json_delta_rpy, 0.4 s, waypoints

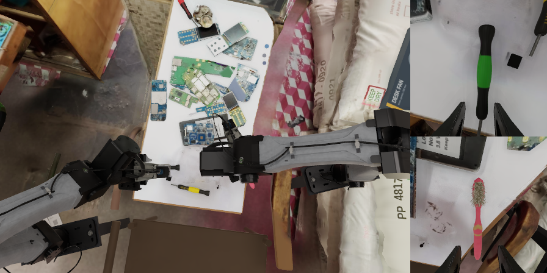R 87 -133 58, 11 -14 -98, 17 -97 16, 44. L 141 132 16, 11 -45 -89, -95 20 -22, 35. Camera 10 2 829, 22 -6 -97, -23 -97 1

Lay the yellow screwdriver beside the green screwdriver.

{"right": {"position": {"x": 0.0, "y": -0.1, "z": 0.0}, "rotation": {"roll": -0.1, "pitch": -0.1, "yaw": 0.0}, "grip": 0.48}, "left": {"position": {"x": 3.9, "y": -14.9, "z": 54.1}, "rotation": {"roll": -8.9, "pitch": -5.7, "yaw": 0.3}, "grip": 0.39}}
